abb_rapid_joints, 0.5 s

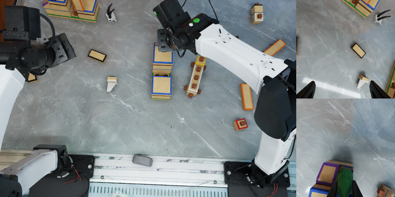R joints 39 116 95 -42 13 27, 404 -16 109, 48 11 -87, 18 -98 -2, 19. L joints 0 69 62 -53 0 -25, 298 307 181, 50 0 -86, 37 -90 22, 81. Camera -30 42 792, 32 0 -95, 4 -100 1
T_ROB_R: MoveAbsJ [39.5,115.8,94.7,-42.2,12.6,27.0], vmax, fine, tool0;
T_ROB_R: g_MoveTo 19.2;
T_ROB_L: MoveAbsJ [0.2,68.6,61.8,-52.9,0.3,-25.3], vmax, fine, tool0;
T_ROB_L: g_MoveTo 80.9;

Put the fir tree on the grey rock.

T_ROB_R: MoveAbsJ [39.5,115.6,93.5,-40.8,12.7,26.5], vmax, fine, tool0;
T_ROB_R: g_MoveTo 32.2;
T_ROB_L: g_MoveTo 81.2;
